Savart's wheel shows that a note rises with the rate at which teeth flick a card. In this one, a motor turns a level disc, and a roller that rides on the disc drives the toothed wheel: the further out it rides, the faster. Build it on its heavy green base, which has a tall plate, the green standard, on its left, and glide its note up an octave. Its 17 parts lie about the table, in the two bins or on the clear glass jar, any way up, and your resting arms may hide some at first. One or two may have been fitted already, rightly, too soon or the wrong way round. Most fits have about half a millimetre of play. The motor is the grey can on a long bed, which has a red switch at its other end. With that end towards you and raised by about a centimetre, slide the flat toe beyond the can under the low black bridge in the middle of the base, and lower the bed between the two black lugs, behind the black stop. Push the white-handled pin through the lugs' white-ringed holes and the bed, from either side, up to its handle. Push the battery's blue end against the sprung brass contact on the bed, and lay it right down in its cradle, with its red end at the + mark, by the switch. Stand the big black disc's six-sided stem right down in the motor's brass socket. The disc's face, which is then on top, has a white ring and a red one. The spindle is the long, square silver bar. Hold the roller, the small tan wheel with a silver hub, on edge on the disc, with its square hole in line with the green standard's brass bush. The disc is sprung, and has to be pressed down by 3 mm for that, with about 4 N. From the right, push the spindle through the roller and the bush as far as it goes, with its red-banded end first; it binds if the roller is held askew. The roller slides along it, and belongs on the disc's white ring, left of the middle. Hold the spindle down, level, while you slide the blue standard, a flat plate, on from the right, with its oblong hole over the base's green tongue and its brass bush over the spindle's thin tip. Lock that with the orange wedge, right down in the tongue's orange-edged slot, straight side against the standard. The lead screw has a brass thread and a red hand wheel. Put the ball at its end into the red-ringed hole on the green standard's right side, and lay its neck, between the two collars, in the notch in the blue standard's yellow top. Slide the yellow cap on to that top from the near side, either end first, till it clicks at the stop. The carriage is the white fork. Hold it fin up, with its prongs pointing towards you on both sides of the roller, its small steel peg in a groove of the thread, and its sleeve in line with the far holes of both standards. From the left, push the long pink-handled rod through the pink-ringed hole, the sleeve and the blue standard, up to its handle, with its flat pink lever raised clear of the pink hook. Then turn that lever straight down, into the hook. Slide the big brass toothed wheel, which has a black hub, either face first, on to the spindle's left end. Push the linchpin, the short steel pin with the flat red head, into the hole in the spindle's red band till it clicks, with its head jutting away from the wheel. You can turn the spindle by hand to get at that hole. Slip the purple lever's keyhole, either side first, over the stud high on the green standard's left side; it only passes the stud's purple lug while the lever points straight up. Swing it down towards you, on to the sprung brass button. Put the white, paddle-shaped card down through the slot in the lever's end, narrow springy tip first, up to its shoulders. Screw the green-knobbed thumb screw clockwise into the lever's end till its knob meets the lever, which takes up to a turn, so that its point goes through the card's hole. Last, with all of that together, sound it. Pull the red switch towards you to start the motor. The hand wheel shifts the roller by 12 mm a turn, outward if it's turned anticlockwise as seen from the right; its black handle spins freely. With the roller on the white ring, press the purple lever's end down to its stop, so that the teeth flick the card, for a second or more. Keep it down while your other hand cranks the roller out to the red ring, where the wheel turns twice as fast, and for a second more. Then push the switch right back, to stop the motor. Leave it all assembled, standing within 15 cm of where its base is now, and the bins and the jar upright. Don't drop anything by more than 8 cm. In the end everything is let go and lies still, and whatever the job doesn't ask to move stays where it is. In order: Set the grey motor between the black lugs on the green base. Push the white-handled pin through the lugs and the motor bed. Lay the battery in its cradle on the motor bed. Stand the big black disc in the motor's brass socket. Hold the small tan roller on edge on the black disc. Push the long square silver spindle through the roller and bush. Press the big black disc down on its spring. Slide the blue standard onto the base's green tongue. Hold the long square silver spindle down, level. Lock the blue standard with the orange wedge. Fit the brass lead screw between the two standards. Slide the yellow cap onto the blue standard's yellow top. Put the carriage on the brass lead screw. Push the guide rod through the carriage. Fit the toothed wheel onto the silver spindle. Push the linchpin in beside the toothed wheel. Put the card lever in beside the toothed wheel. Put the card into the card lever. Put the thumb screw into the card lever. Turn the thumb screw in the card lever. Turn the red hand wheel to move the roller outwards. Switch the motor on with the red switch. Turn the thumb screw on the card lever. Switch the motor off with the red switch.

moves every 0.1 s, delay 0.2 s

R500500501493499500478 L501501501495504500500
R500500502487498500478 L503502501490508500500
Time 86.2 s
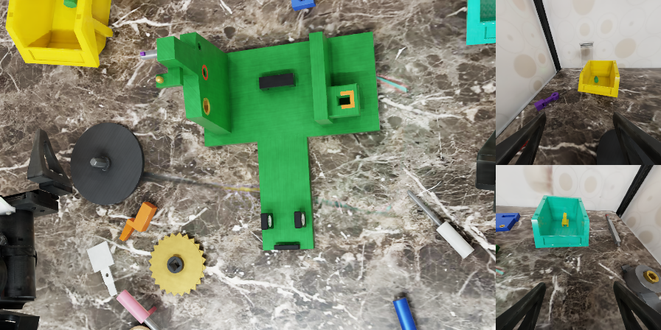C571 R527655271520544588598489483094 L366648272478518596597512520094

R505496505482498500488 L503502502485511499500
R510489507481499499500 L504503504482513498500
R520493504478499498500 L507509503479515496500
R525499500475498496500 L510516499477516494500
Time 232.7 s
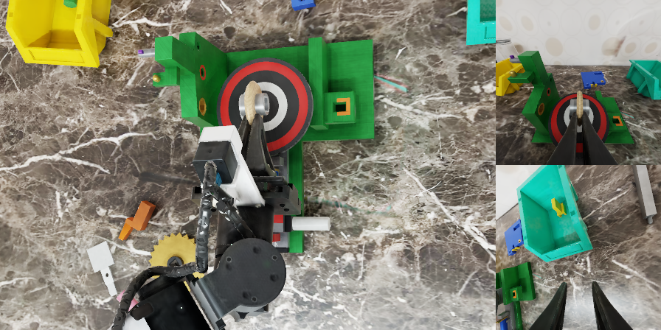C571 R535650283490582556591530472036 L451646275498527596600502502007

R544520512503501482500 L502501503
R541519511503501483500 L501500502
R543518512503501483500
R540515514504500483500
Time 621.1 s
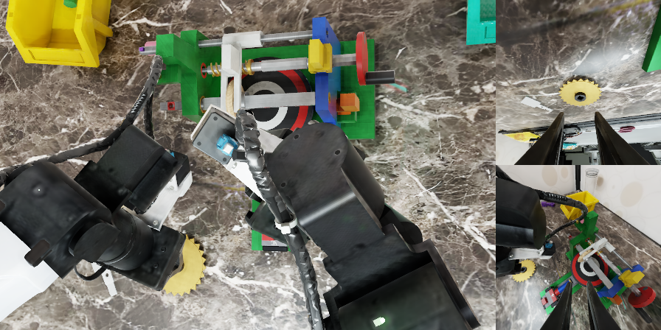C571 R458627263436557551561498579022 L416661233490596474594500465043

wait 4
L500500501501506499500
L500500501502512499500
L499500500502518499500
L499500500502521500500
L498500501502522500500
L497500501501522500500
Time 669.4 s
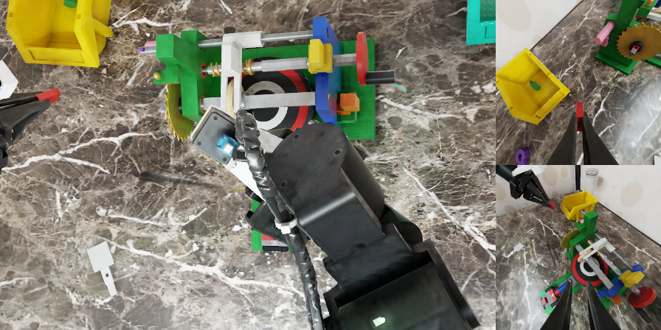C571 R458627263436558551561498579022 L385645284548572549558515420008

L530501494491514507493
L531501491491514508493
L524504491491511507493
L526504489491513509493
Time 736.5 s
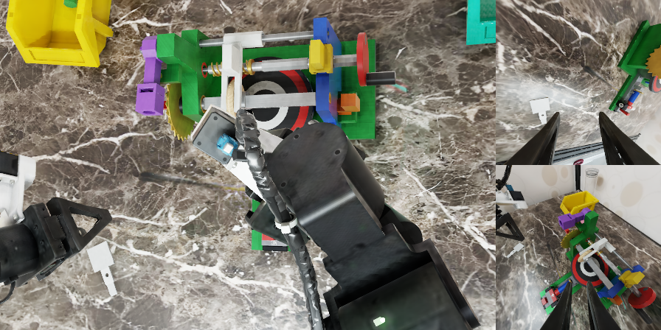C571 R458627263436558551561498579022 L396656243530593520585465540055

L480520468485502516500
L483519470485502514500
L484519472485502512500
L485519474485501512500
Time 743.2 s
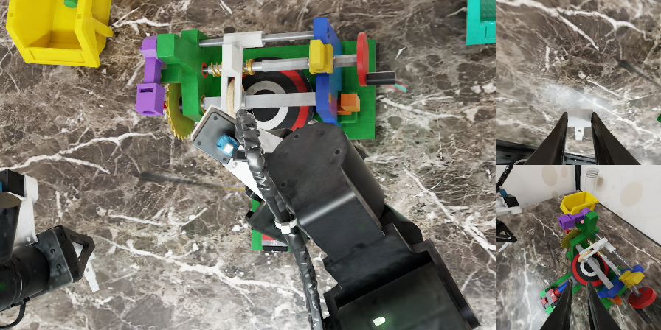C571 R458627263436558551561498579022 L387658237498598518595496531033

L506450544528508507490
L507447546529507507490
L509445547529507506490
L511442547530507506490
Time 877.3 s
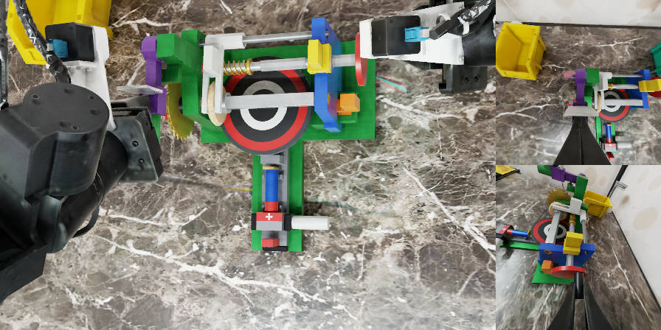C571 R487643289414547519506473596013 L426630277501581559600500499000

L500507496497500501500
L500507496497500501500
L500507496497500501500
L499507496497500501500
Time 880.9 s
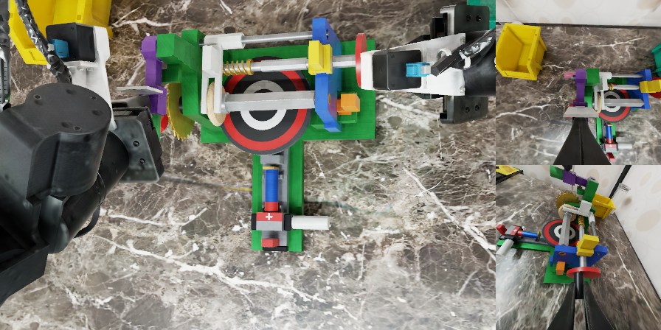C571 R487643283414547519506472596013 L426630277500581559600501499000

L501507495497501500500
L501507495497501500500
L501506495497501500500
L501507495497501500500
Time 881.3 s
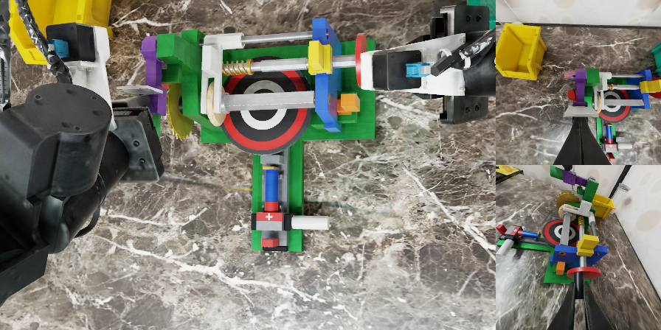C571 R487643283414547519506472596013 L426630277500581559600501499000

L501507495497501500500
L501507495497501500500
L501506495497501500500
L501506495497501500500
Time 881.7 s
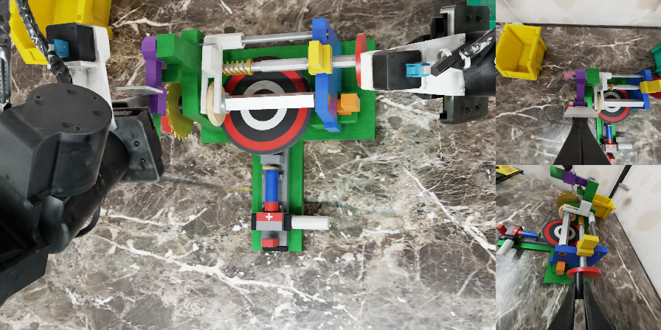C571 R487643283414547519506472596013 L426630277500581559600501499000

L501506495497501500500
L501507495497501500500
L501506495497501500500
L501507495497501500500
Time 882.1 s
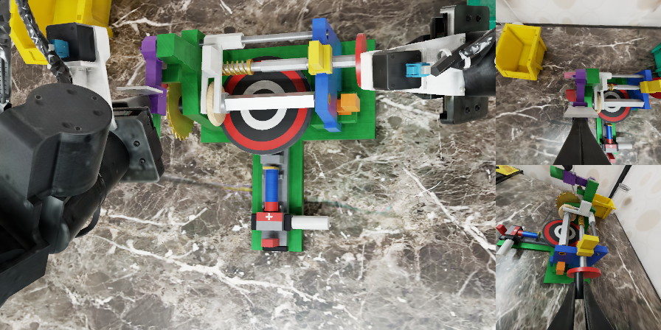C571 R487643283414547519506472596013 L426630277500581559600501499000

L500507495497501500500
L500507495497501500500
L501507495496501500500
L501507495496501500500
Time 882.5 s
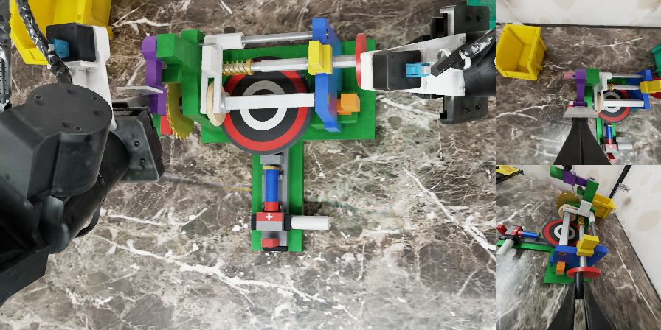C571 R487643283414547519506472596013 L426630277500581559600501499000

L501506495497501500500
L501506495497501500500
L501506495497501500500
L500507495497501500500
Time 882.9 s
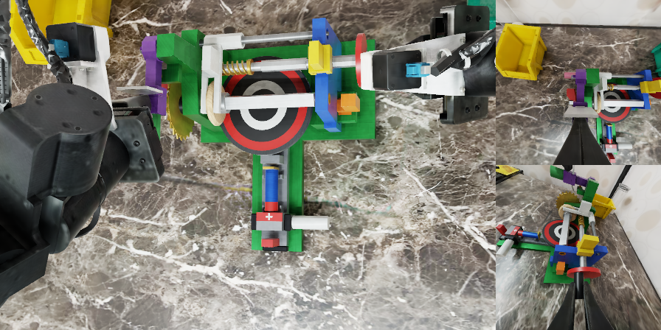C571 R487643283414547519506472596013 L426630277500581559600501499000

L500506495497501500500
L501506495497501500500
L501507495497501500500
L501506495497501500500
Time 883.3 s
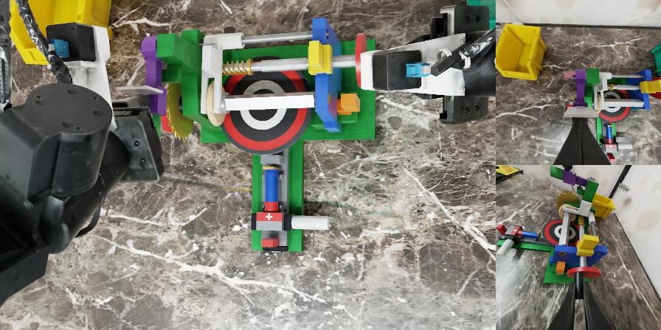C571 R487643283414547519506472596013 L426630277500581559600501499000

L501507495496501500500
L501507495496501500500
L500506495497501500500
L501506495497501500500
L501506495497501500500
L500507495496501500500
L501507495496501500500
L500506495497501500500
L501506495497501500500
L501506495497501500500
L500506495496501500500
L500507495496501500500
L501506495496501500500
L501506495497501500500
L501506495497501500500
L501506495497501500500
L501506495497501500500
L500507495496501500500
L501507495496501500500
L501507495496501500500
L501506495497501500500
L501506495497501500500
L501506495497501500500
L500507495496501500500
L500507495496501500500
L501507495496501500500
L501506495497501500500
L501506495497501500500
L501506495497501500500
L501507494496501500500
L500506495496501500500
L500507494496501500500
L501506495497501500500
L501506495497501500500
L501506495497501500500
L500506495496501500500
L500506495496501500500
R500500500500500500522 L501501494496501500500
R500500500500500500522 L501495494497501500500
R500500500501500500518 L501495494497501500500
R501504502 L501490494
R502509503501500497500 L500487494
R502510503501500497500 L500484494
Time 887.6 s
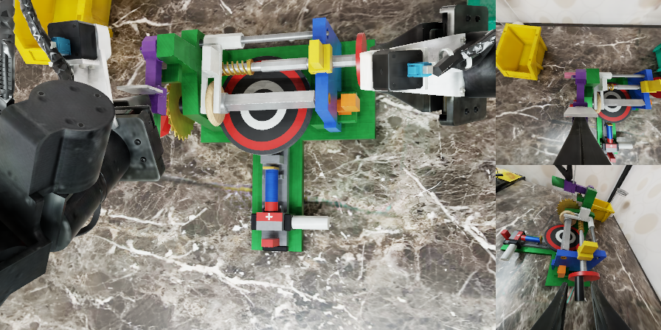C571 R486641282412544519507473596034 L426630277499581558600502499000

R502509502500500497500 L500484494
R502509503501501497500 L501481495
R502509503 L502478496501501497500
R502508502 L503475498502501497500
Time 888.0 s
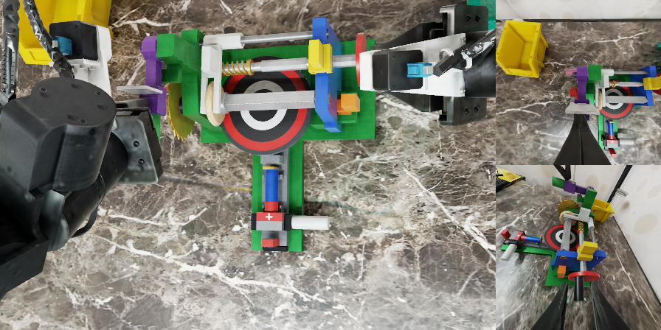C571 R486641282412545519507473596034 L425630276497583555600504499000

R501507501 L503473499503500496500
R501505501 L504474501504500496500
R500504500 L504476501504500495500
R500503500 L504478501505500495500
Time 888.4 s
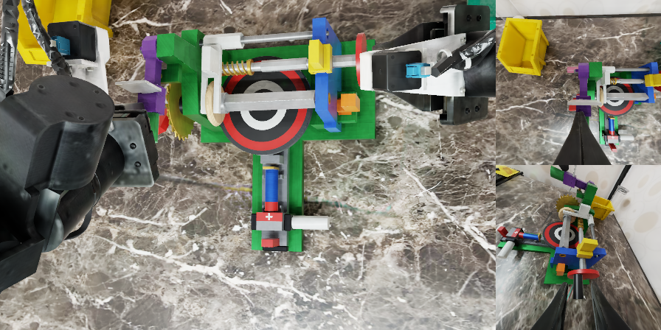C571 R487642283414546520507472596034 L425629275496585553600506498000

R500503500 L504478502505500495500
R500503499 L504478502506500495500
R500503499 L504478502506500495500
R500502499 L504478502505500495500
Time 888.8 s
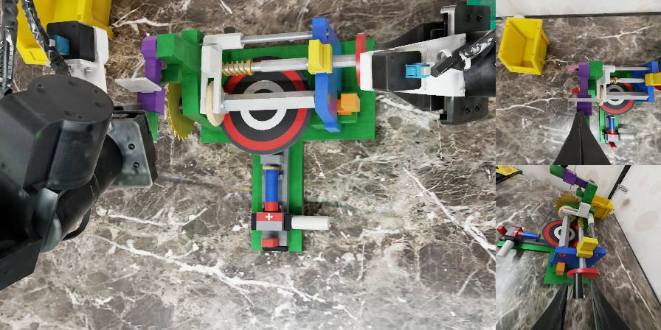C571 R487642283414547520507471596034 L425629274496585552600506498000

R500501500 L503479503505500495500
L502482502505500496500
L500487500504500498500
L500492501503500499500
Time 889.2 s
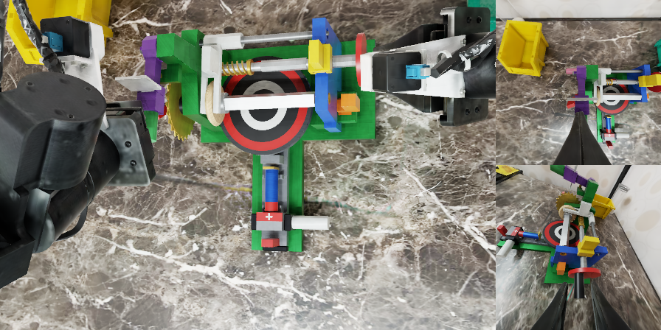C571 R487643283414547520507472596034 L426626275498584554600503498000

L500497502
L500500503
L500501502
L500501502
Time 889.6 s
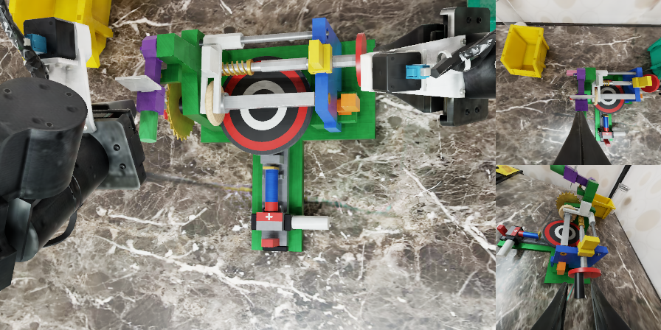C571 R487643283414547520507472596034 L426623275500583556600501498000

L500501502
L499502501
L499502501
L499502501
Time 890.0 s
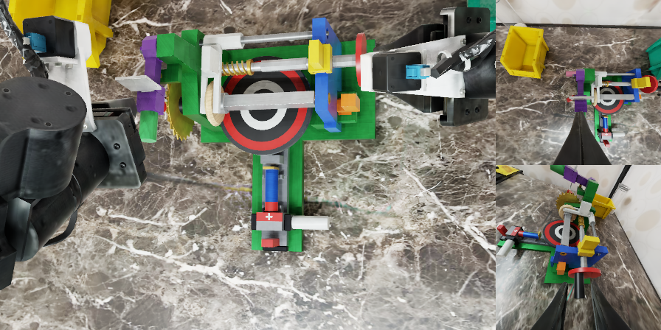C571 R487643283414547520507472596034 L426623275500583556600501498000

L499502500
L499502500
L499502500
L499502500
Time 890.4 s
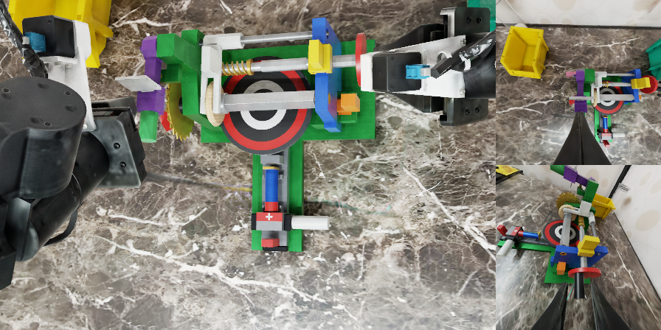C571 R487643283414547520507472596034 L426623275500583556600501499000

L500502500
L500502500
L500502500
L500502500
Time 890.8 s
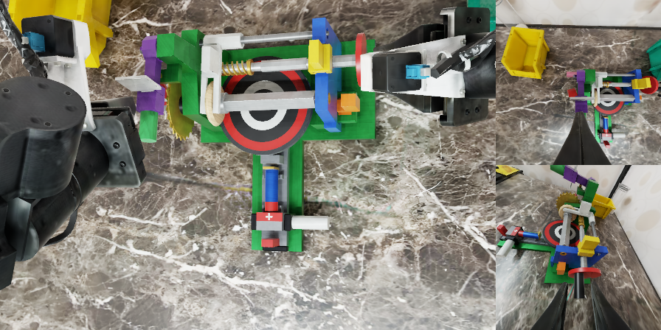C571 R487643283414547520507472596034 L426623275500582557600501499000

L500502500
L500502500
L500502500
hold
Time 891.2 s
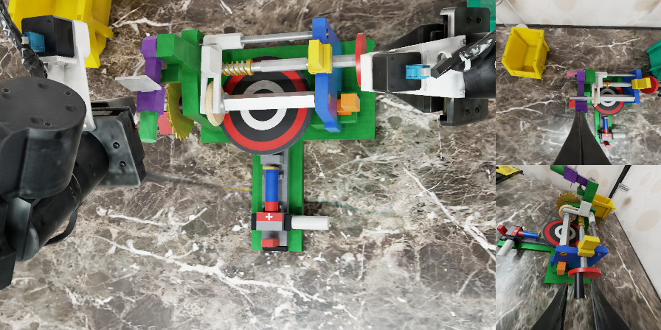C571 R487643283414547520507472596034 L426623275500582557600501499000

L500502500
hold
hold
hold
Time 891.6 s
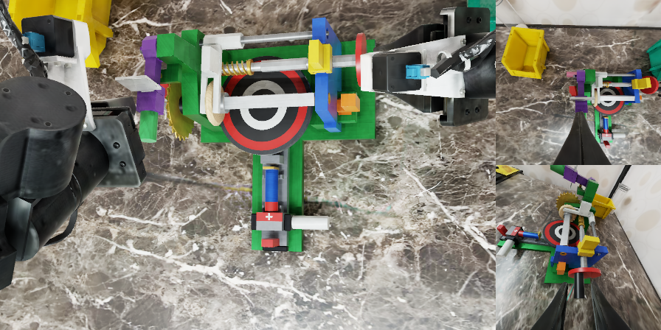C571 R487643283414547520507472596034 L426623275500582557600501499000

hold
hold
hold
hold
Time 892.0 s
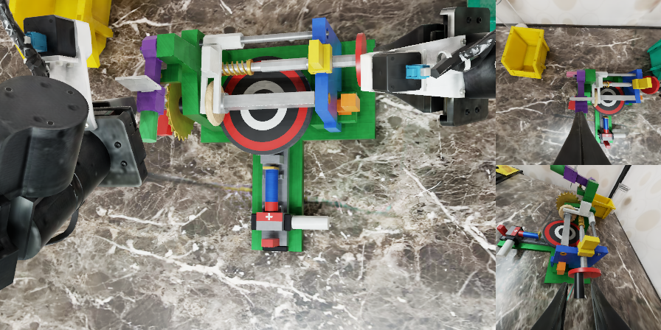C571 R487643283414547520507472596034 L426623275500583556600501499000

hold
hold
R508495499 L507494493
R517490498 L513488487
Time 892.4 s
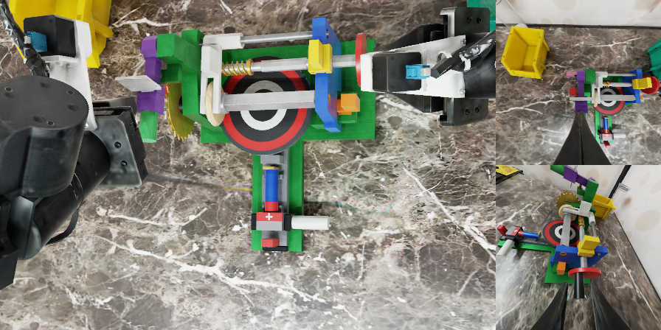C571 R487643283414547520507472596034 L426623275500583556600501499000

R522487496 L519492476501501500500
R525487495 L521499467502501499500
R522491493 L516506466502501500500
R518488492497499501500 L513510467502499498500
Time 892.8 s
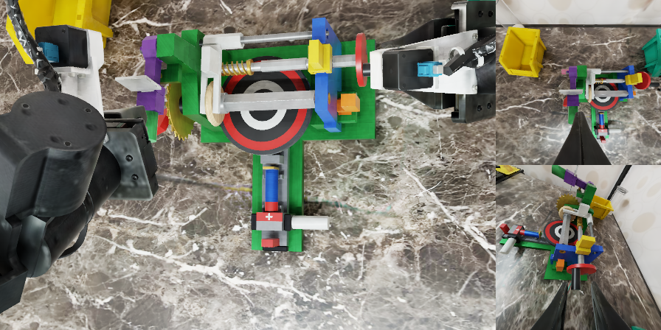C571 R491640283414547520506470595034 L431623271500583556600502496000

R515486492497499501500 L514509473503498496500
R514484492497499501500 L514510476503497495500
R515485491496499501500 L515514476502497495536
R515485490496500501500 L516516476501496495536
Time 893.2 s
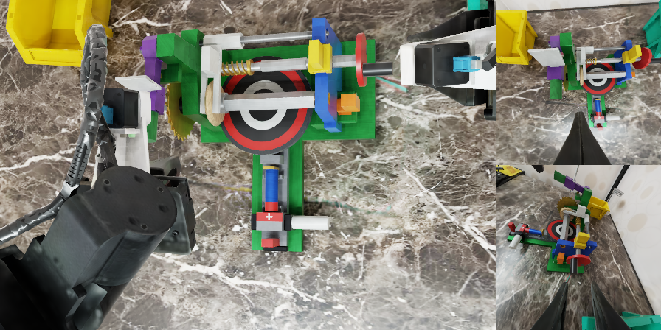C571 R497635283414547521506469595034 L437631259500584554600505493000

R515486490496500501500 L515515477501496494523
R510492490495500501500 L515517477501496494500
R505495492496500501500 L514521476500495495500
R502499493496500501500 L513520477500495496500
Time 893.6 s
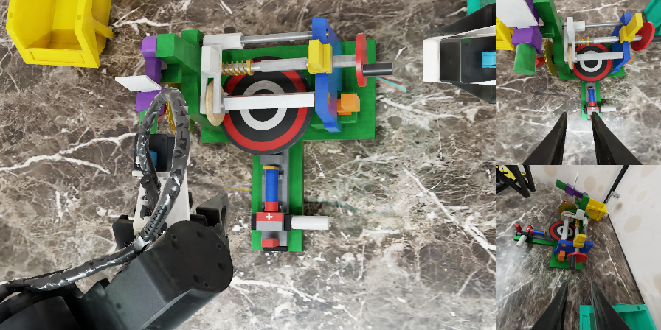C571 R501630282414547521506469595034 L442639250501586552600503493035

R501501495496500501500 L513523477500495496500
R502501496497500501500 L513528477500495497500
R502501496497500501500 L511531477499495498500
R501501497 L509531479503496500500
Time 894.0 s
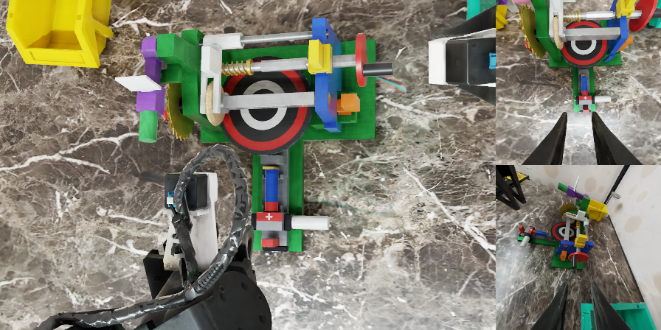C571 R501629281414547520505470595034 L446645243502586551600501495035

R502500498 L507526483507496500500
R501500499 L505521488509496500500
L502516499507496500500
L500512508505496499500
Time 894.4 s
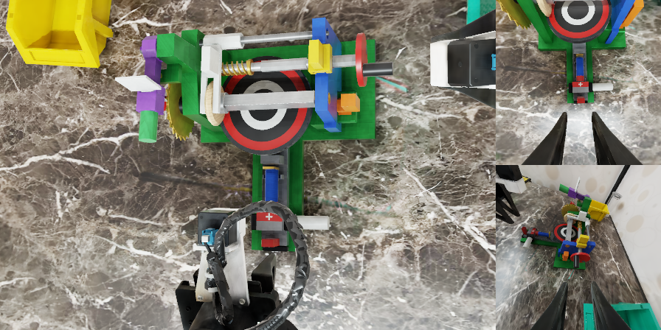C571 R501629280414547519505472596034 L449655235501586552600502495035

L498511511504497499500
L496508509503497500500
L494508508
L495508507
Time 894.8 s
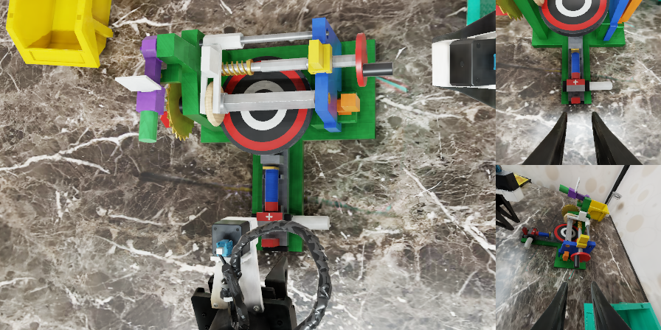C571 R501629280414547519506472596034 L451659235502584555600500497035

L494509508
L493511508
L493511508
L494508505
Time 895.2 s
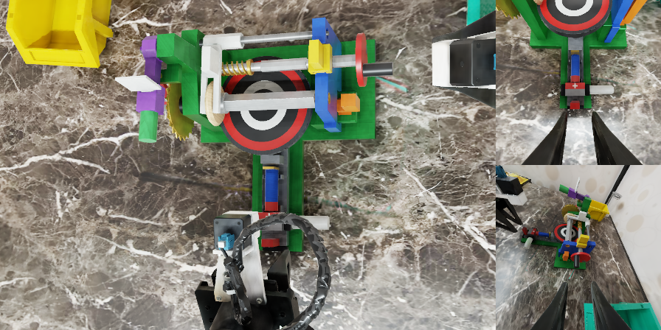C571 R501629280414547519506472596034 L451660236502583556600499498035

L495506504
L494504502
L494504501
L493504501
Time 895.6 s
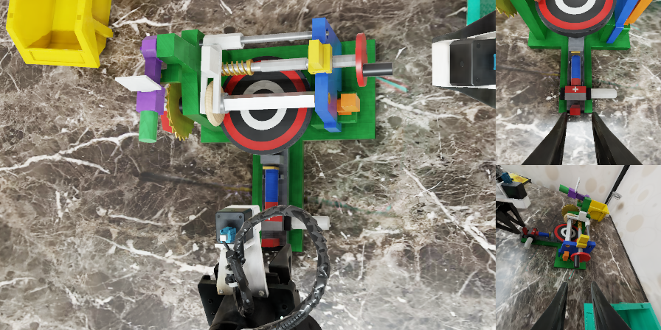C571 R501629280414547519506472596034 L451662238502583556600499499035

L493504501
L494503501
L496501501
L498500501
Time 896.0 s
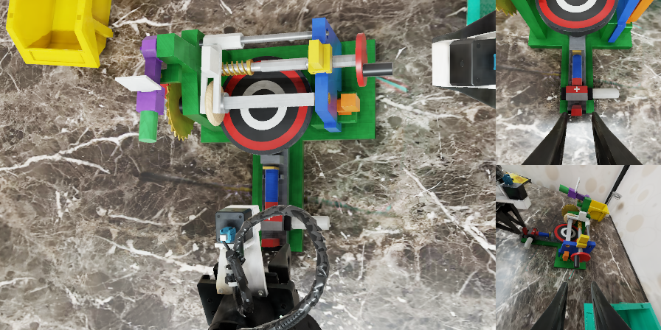C571 R501629280414547519506472596034 L450663238501583556600500498035

hold
hold
hold
hold
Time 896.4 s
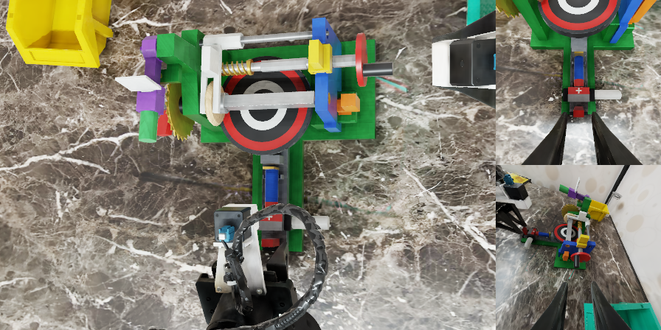C571 R501629280414547519506472596034 L450663238500582557600501499035

hold
hold
hold
hold
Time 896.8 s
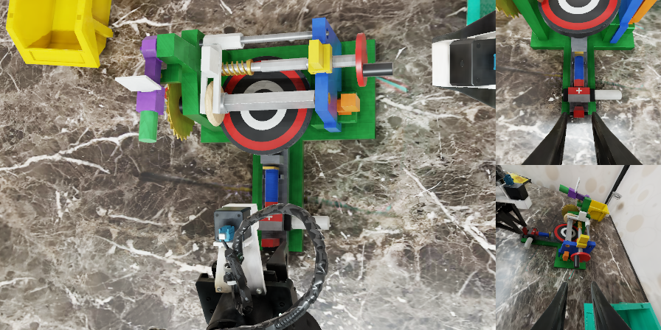C571 R501629280414547519506472596034 L450663238500582557600501499035

hold
L499500500499500500465
L499500500499500500465
L500500500500500500485
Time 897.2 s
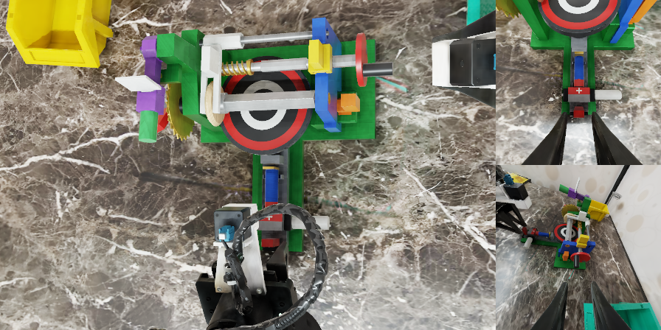C571 R501629280414547519506472596034 L450663238500582557600501499025

L500500500500500499487
L501500500500500499487
L500500499499500500487
hold
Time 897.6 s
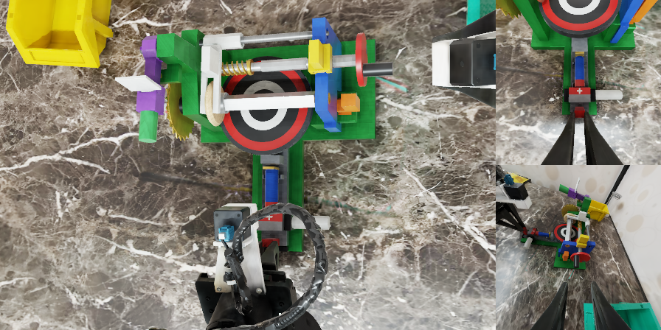C571 R501629280414547519506472596034 L450663238500582557600501499013

hold
hold
hold
hold
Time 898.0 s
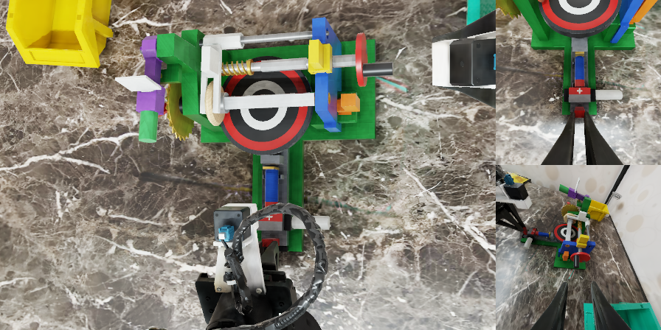C571 R501629280414547519506472596034 L450663238500582557600501499013

L501500503
L501500506
L501500508
L501500510
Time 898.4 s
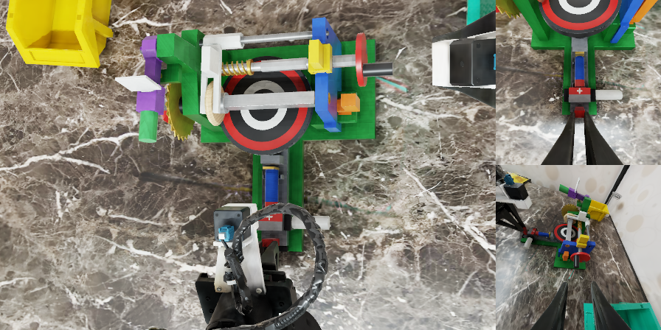C571 R501629280414547519506472596034 L450663238500582557600501499013

L501500511
L500500511
L501500508
L500500507
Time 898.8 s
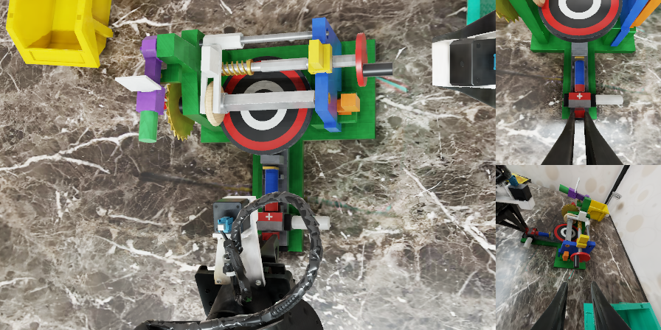C571 R501629280414547519506472596034 L450663240500583556600501499013

L500500507
L500500507
L500500507
L500500507
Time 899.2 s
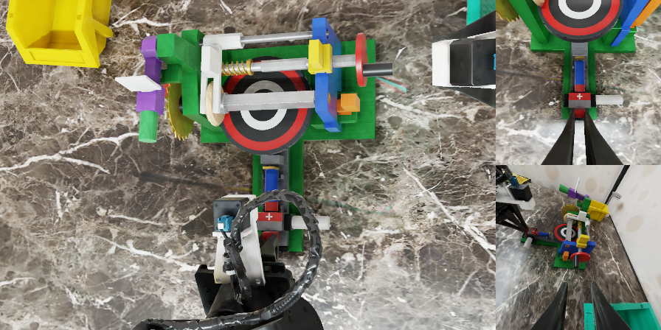C571 R501629280414547519506472596034 L450663240500583556600501499013

L500500507
L500500506
L500500506
L500500507
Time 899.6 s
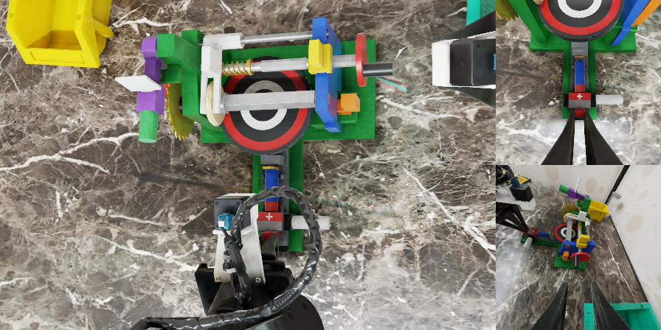C571 R501629280414547519506472596034 L450663240500584555600501499013

L500500507
L500500506
L500500506
L500500503502501500514
L500500500502501500513
L500500500502500500511
L502500496
L504500495
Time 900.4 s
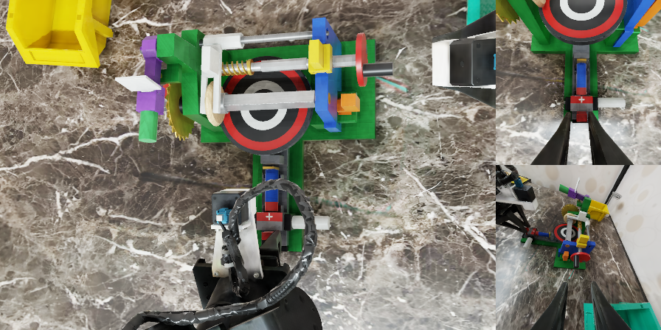C571 R501629280414547519506472596034 L449663242499584554600501499025

L504500495
L503500495
L504500495
L502500496
L502499497
L502499498
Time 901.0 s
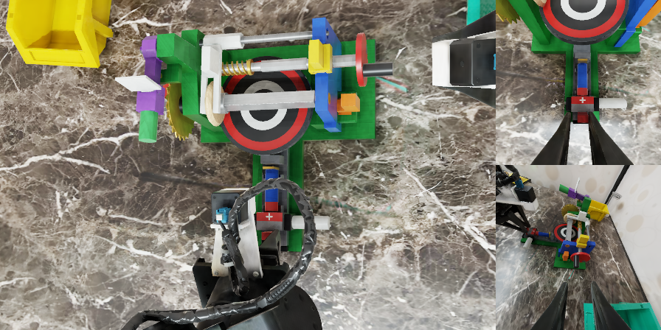C571 R501629280414547519506472596034 L449663241499584555600502499025

L501498500
L501498501
hold
hold
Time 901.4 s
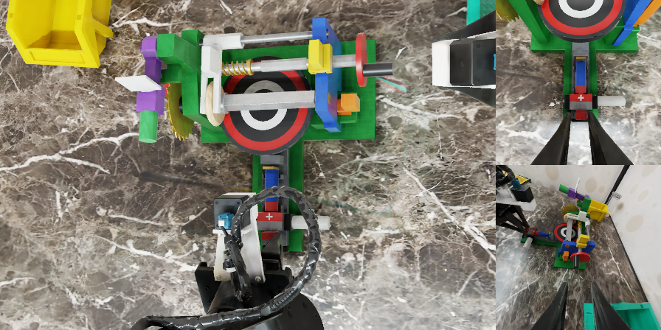C571 R501629280414547519506472596034 L449663241500583556600501499025

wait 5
L500492495
L501486491
L501480487
L501474486
L502460492
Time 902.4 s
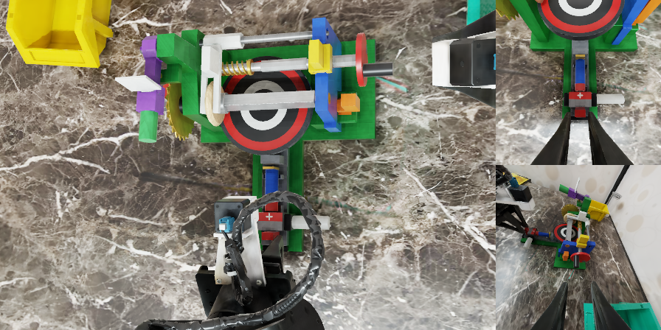C571 R501629280414547519506472596034 L449663238499583555600502498025

L501451497
L498445500
L494444499
L492461498
